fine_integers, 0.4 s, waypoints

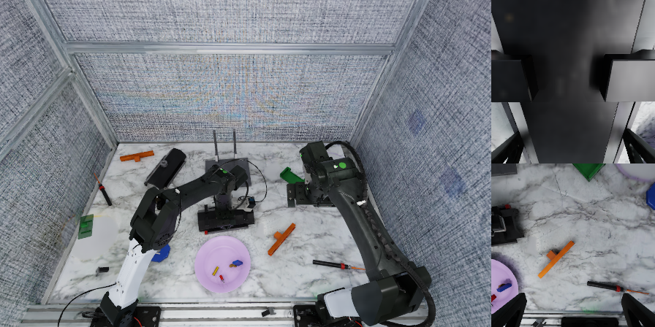R 276 -247 233, 30 0 -95, 0 -100 0, 95. L 340 20 21, -1 2 -100, -99 -15 0, 95. Camera -126 -51 887, 65 -1 -76, -1 -100 1
27645,-24697,23290,31042,-30,4759,9480,33982,1975,2106,-23794,20360,270,9480

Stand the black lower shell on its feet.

27646,-24750,23246,31053,-46,4734,9480,34195,1857,1904,-23772,20340,66,9098
